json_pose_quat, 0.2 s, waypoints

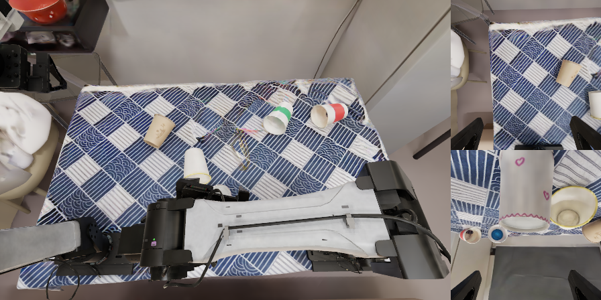R 113 10 149, 69 -20 -70, 23 97 -5, 94. L 273 353 297, 44 1 -90, -1 -100 -1, 95. Camera -33 -1 617, 45 -1 -89, -1 -100 1
{"right": {"position": [0.113, 0.010, 0.149], "rotation": [0.383, 0.098, 0.916, -0.066], "gripper": 0.094}, "left": {"position": [0.273, 0.353, 0.297], "rotation": [0.004, -0.974, 0.006, -0.225], "gripper": 0.095}}

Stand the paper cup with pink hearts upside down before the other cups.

{"right": {"position": [0.110, 0.008, 0.160], "rotation": [0.378, 0.107, 0.918, -0.055]}}
